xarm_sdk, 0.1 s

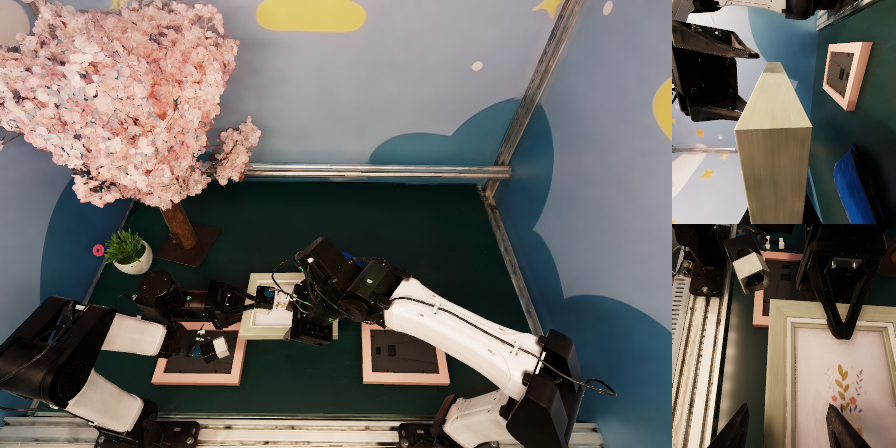R 167 11 210, 6 62 -78, 100 0 8, 56. L 221 91 175, 0 -100 0, -1 0 -100, 19. Camera -130 -75 868, 64 0 -77, 1 -100 0
right.set_servo_cartesian([166.6, 10.7, 210.0, 174.4, -38.2, 93.4])
right.set_gripper_position(513)
left.set_servo_cartesian([220.5, 90.8, 174.8, -90.1, -0.9, 180.0])
left.set_gripper_position(171)

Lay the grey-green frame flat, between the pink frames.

right.set_servo_cartesian([161.9, 14.0, 216.3, 176.7, -39.2, 91.9])
right.set_gripper_position(507)
left.set_servo_cartesian([220.4, 90.8, 174.6, -90.1, -0.9, 180.0])
left.set_gripper_position(0)
